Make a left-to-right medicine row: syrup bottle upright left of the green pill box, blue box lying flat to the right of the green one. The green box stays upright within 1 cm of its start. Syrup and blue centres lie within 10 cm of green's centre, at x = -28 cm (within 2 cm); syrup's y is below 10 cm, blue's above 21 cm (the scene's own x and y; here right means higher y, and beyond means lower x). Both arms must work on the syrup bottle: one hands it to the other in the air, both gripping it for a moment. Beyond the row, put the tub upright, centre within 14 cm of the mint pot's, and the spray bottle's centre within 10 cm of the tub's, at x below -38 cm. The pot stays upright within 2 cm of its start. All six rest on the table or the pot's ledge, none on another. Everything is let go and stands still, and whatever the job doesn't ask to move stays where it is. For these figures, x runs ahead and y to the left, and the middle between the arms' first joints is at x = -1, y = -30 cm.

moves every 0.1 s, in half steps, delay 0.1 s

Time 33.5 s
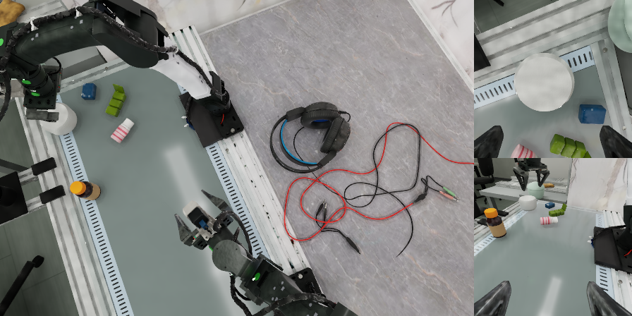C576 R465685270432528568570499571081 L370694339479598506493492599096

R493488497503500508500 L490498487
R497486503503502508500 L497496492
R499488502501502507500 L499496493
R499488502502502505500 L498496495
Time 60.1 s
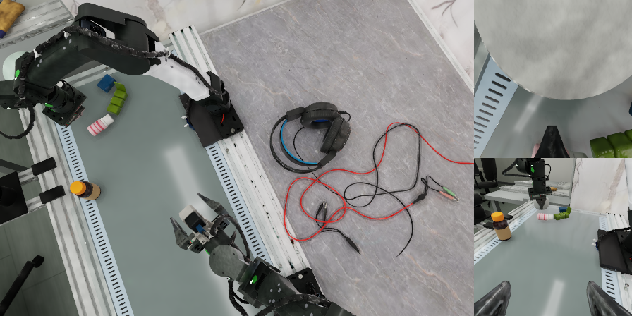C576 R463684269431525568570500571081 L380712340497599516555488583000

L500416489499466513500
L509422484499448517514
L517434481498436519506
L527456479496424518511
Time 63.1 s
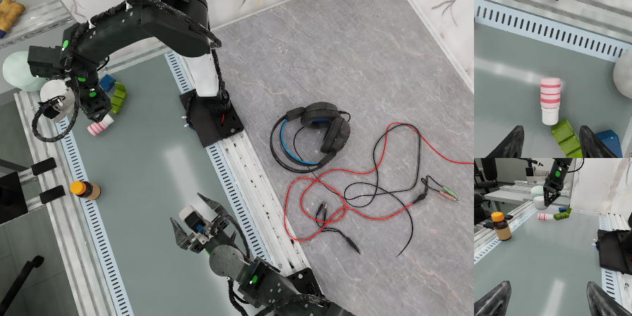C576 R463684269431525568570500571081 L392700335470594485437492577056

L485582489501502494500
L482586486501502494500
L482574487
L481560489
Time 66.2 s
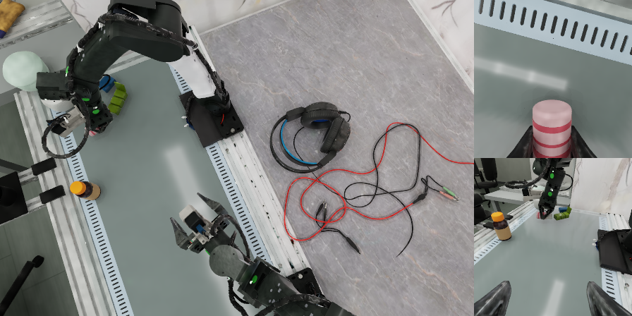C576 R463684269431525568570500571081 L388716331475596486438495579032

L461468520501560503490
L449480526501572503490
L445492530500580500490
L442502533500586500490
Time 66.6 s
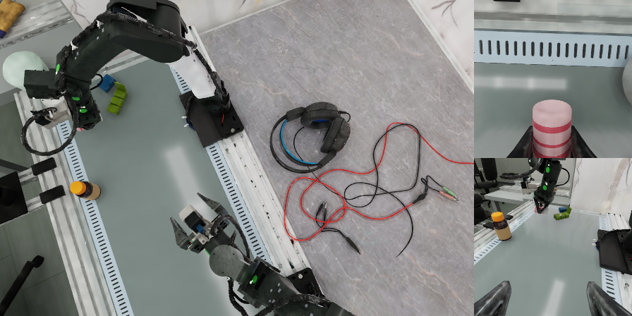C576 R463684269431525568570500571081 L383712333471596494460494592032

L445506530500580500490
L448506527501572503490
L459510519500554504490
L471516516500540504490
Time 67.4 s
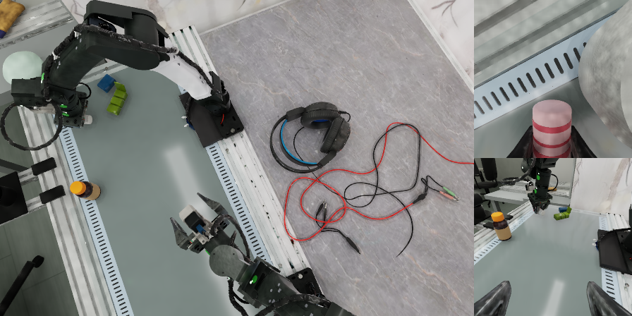C576 R463684269431525568570500571081 L374718338474596508506494600032

L493502501
L495500502
L496502500
L496500500
hold
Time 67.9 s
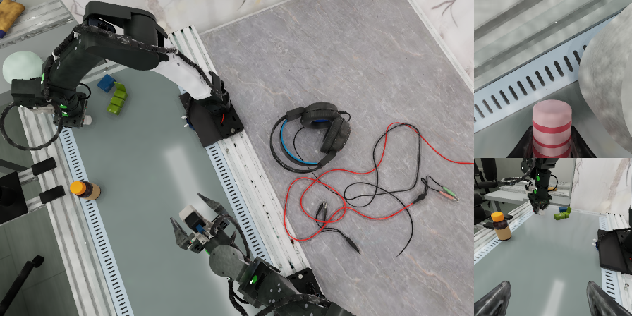C576 R463684269431525568570500571081 L373718338473596508507494600032

hold
hold
hold
L502502501500500500514
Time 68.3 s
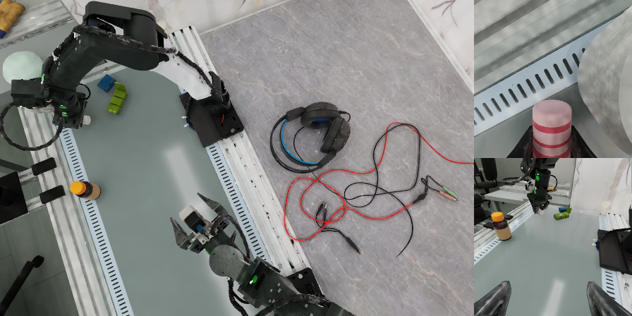C576 R463684269431525568570500571081 L373718338472596508508493599032

L502502501500500500511
L504502502500500500508
L504502502
L506502501
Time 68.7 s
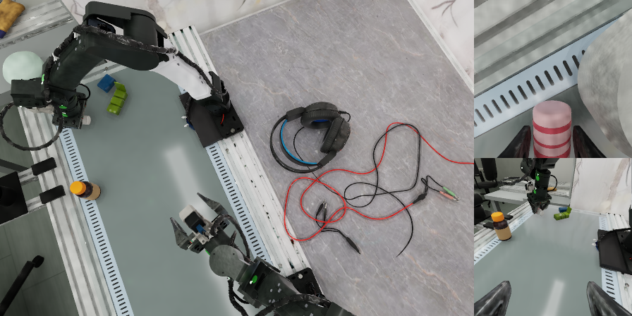C576 R463684269431525568570500571081 L373718338472595508508493599042

hold
L506492501501500498500
L508482501502500496500
L507458499501498498500
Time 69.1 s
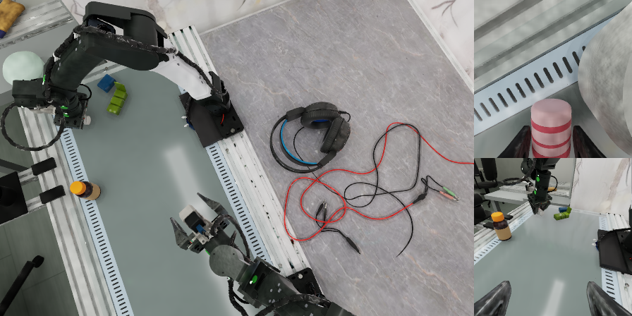C576 R463684269431525568570500571081 L373719338472596509508493599042

L505434498499496497500
L496406485498486510500
L487384475495476522500
L496390455490458533500
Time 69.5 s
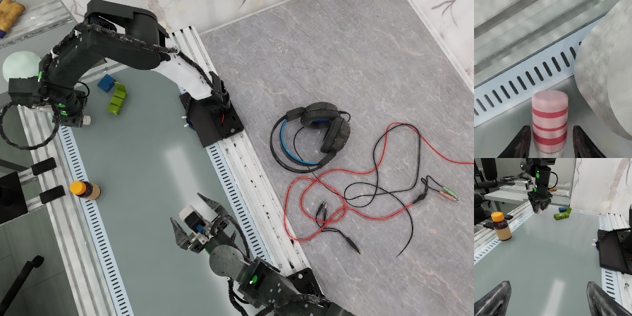C576 R463684269431525568570500571081 L374714338474596509506493600042

L507408440487442538500
L524436425487430540500
L526450417486422542500
L522448411480418546513
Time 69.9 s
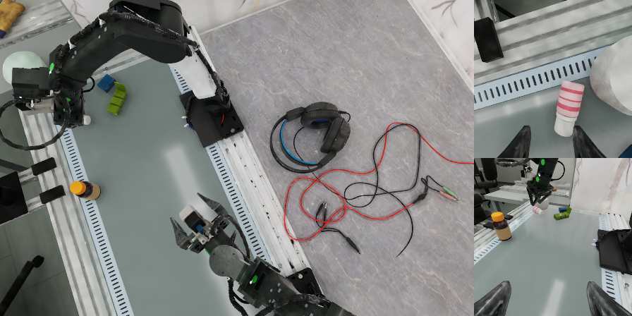C576 R463684269431525568570500571081 L377704331460591496484497599042

L518440410475416550513
L519434408472416553520
L522432407470416552513
L524432406467416551515
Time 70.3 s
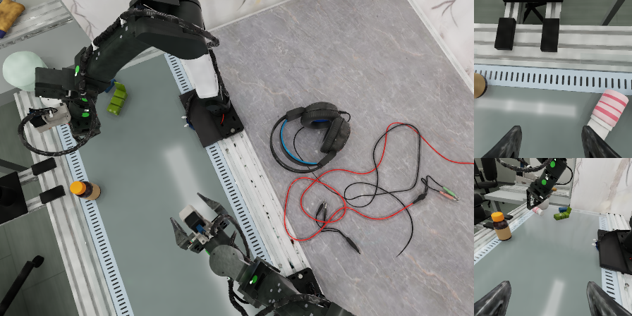C576 R463684269431525568570500571081 L382702320452583470450502586063

L530432408465414550509
L536434409462416547507
L540434415459416543500
L538440425461426538500
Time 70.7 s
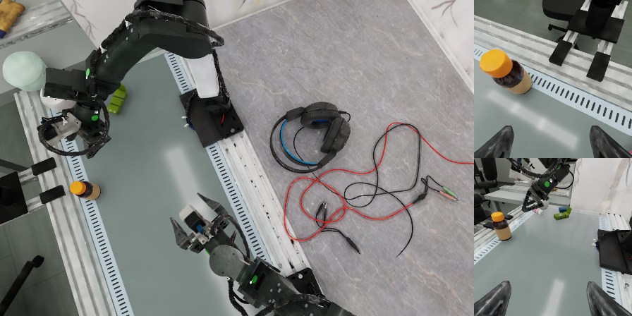C576 R463684269431525568570500571081 L386698306456568441421502562076

L538452434462432531500
L527466453471450522500
L518472464477462516500
L508470477483476514500
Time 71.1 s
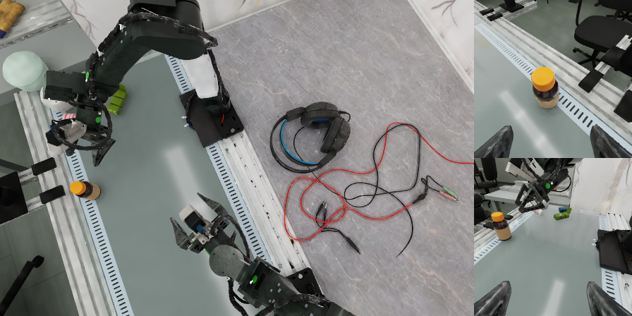C576 R463684269431525568570500571081 L391695297468554422408501538077

L501470483488482512500
L499472488489488510500
L498474490490490509500
L498476490490490507500
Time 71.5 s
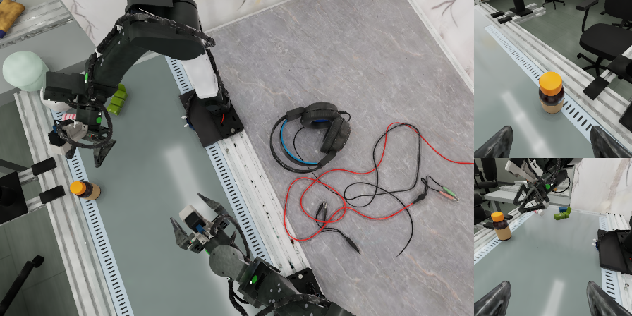C576 R463684269431525568570500571081 L391694296471551419406499533077

L498478490491492505500
L497480492494492504500
L500488496497496503500
L501494498
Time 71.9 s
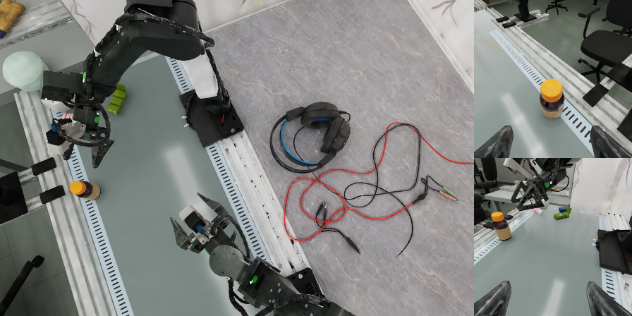C576 R463684269431525568570500571081 L391691294472548417405497530077

L504502500
L504502502
L504504502
L504504502
L504504502
L502504501
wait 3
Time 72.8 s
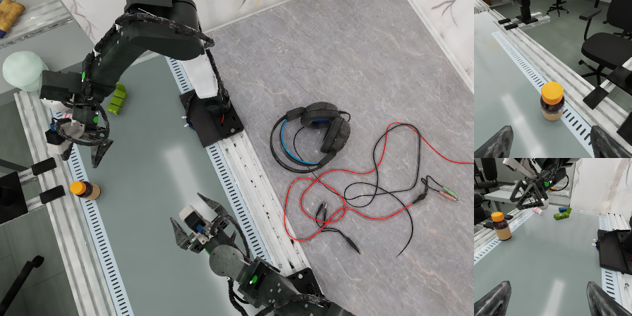C576 R463684269431525568570500571081 L391690294473547416404497529077

L496504494
L489508486500504500500
L481516470
L474524456501506503500
L471534441501506503500
L469536438501506503500
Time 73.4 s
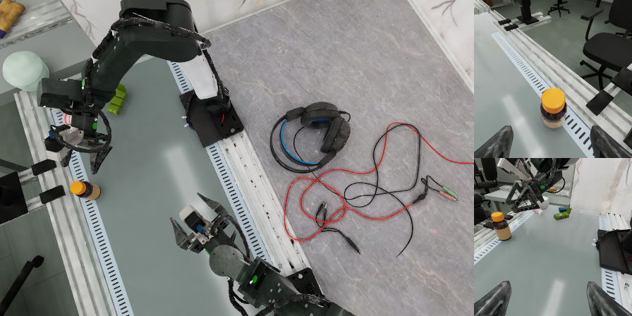C576 R463684269431525568570500571081 L390692289474547416404498529077

L468532444500506504500
L469526451500508504500
L470512465499508506500
L473502473499506508500
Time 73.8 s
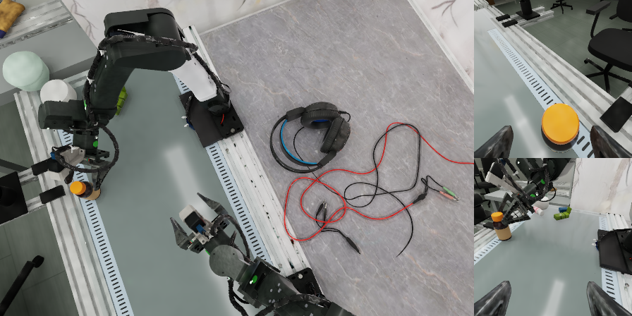C576 R463684269431525568570500571081 L390700280476549416404501528077

L474496484500506509500
L475492491500504509500
L476490494500504509500
L476490494499504508500
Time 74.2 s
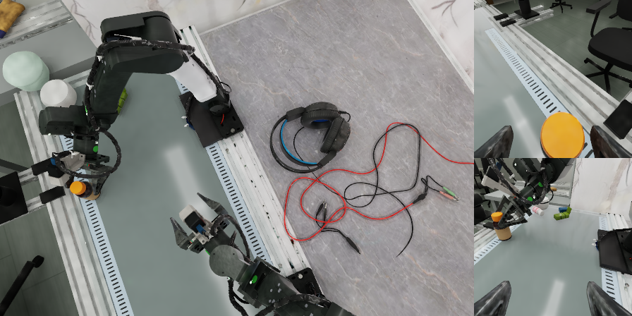C576 R463684269431525568570500571081 L389701278476549416404501528077

L477492497499504508500
L478492495499504508500
L482492496499504506500
L486492496
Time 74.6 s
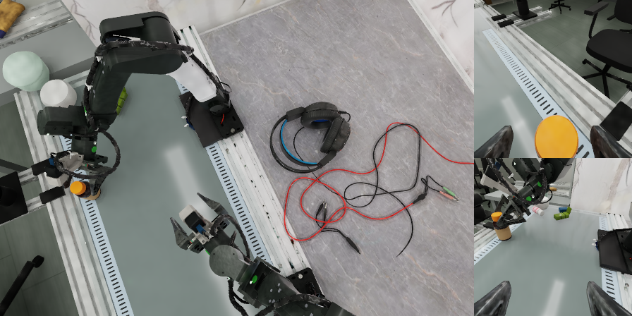C576 R463684269431525568570500571081 L388700278474548416404499529077

L492496499
hold
hold
hold
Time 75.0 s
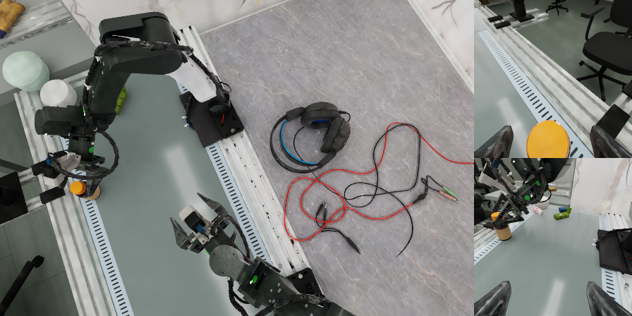C576 R463684269431525568570500571081 L386699278472548417405497530077

hold
hold
L503500499500500500460
L503500499500500500460
L503500499500500500461
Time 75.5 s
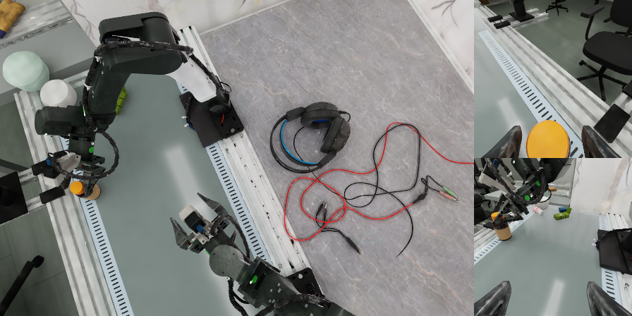C576 R463684269431525568570500571081 L386699277472548417405497530049

L502500501500500500482
L502500501500500500488
L502500501500500500489
L502500501500500500489
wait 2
R495502506500504500500 L505494502501498498490
R490502513500508500500 L507488503
R472508525498514499500 L519474515502494496490
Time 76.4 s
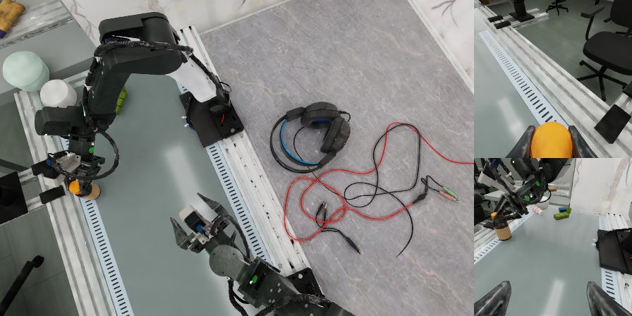C576 R463684269431525568570500571081 L386699277472548417405497530033

R453512536498520499500 L530458526502490496490
R433516547496526498500 L553448554500484496490
R426520553496530498500 L564438577496480500490
R423522555495532498500 L578438600494476504490
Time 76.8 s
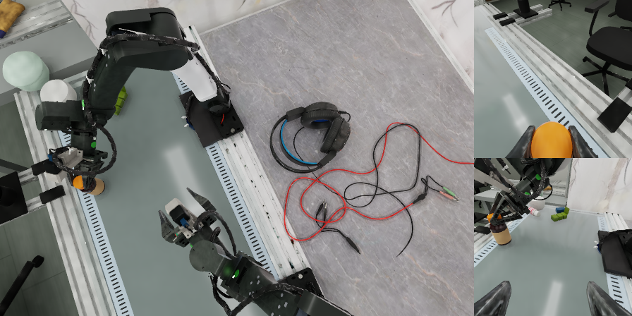C576 R454685273437526573575499566081 L389697282475551417404499528033

R426528557494532495500 L598450609493472501490
R429532556494534493500 L601464602493472497490
R430538554492534492500 L599468588491474496490
R431542552493534490500 L575466557490480498490
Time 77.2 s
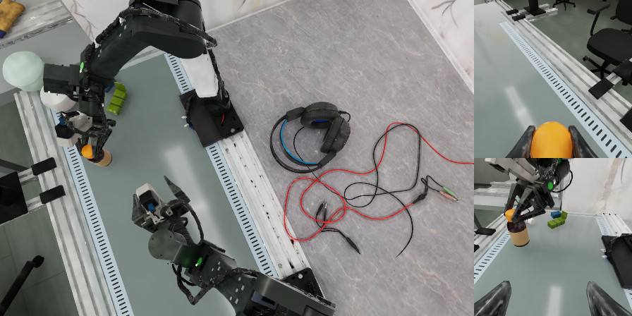C576 R439686282447526580583500555081 L397691301478551417403497523033

R431544552491534490500 L550458535488484501490
R432544551492534488500 L534458513486488502490
R432546551492532488500 L526460501487490501490
R441546544492530488500 L522466495486494498490
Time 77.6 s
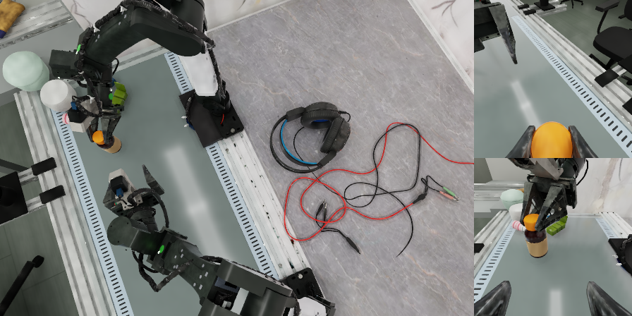C576 R424688291458527587590501543081 L402690308482552417402495518033

R451546537492526488500 L518470493486496498490
R466542527492520488500 L514470493486496498490
R477536518496514489500 L514470493486498498490
R494534508496510489500 L511472494488498497490
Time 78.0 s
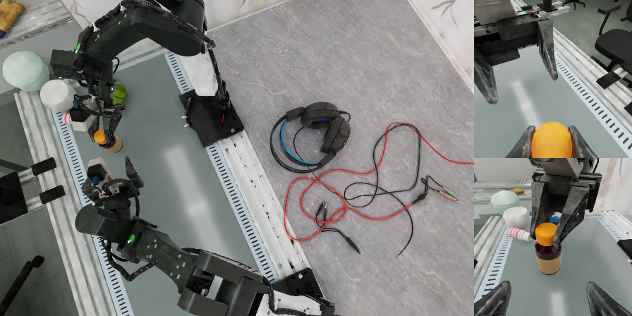C576 R413690297467528590594502534081 L403690308484551415401495516033

R504532502496508489500 L508476497490500498490
R507530499498506490500 L503484497
R504526500497504492500 L503492499
R503524499498504495500
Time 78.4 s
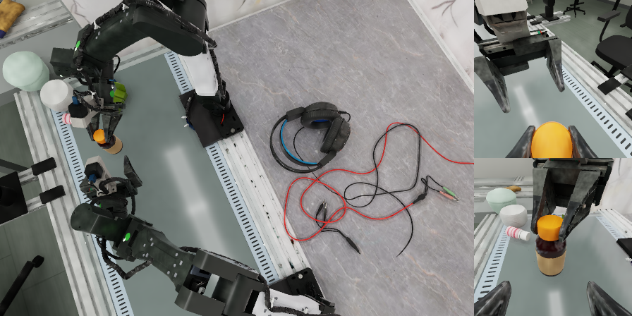C576 R412691298469529591595500532081 L404686307485547413401497516033

R503524499498504495500
R503520499498504495500
R503514499
R502506501
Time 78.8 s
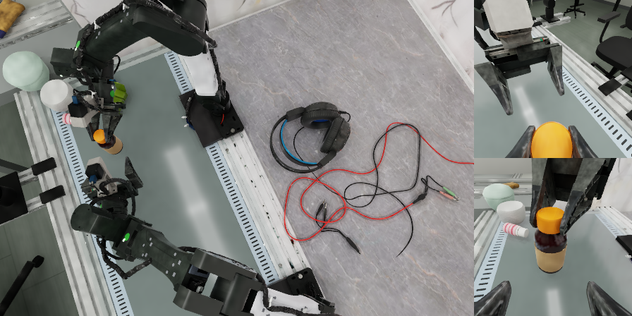C576 R413694297471531591595499531081 L405686307485546413401497516033

hold
hold
hold
hold
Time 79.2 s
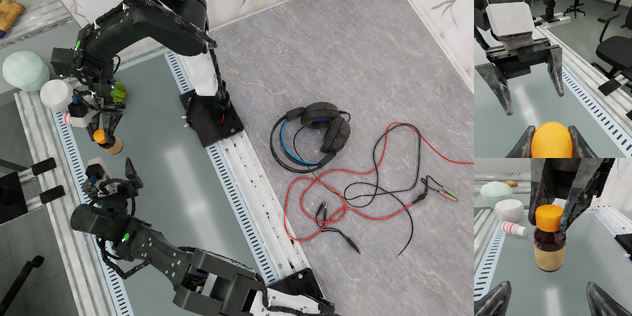C576 R413694297472531591595498530081 L405686307485546413401497516033

hold
R497498507
R496496514
R493498530
R491500544500498500500
R488506552
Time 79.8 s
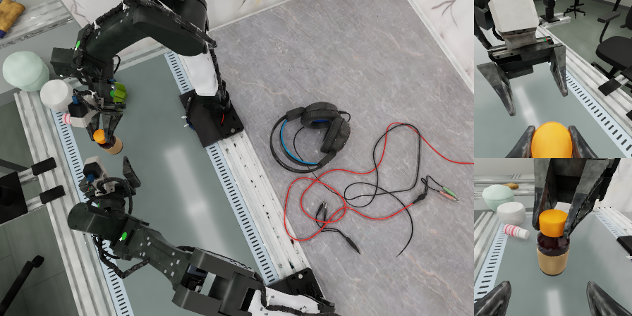C576 R411693299472530591595500530081 L405686307485546413401497516033

R493512556
R493514550501496494500
R492514532499494493500
R489512524499494493500
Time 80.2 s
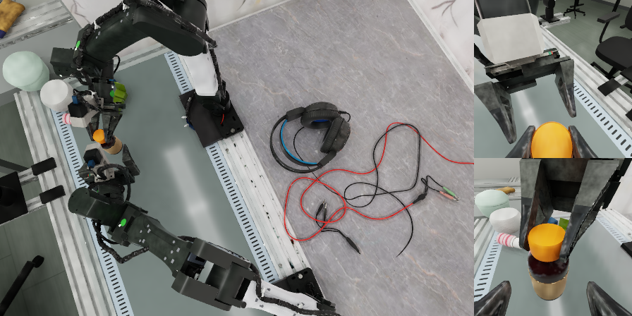C576 R410694307473529592596501528081 L404686307485546413401497516033

R491508520498494495500
R491508520500494496500
R493508521500494496500
R495510522500494496500
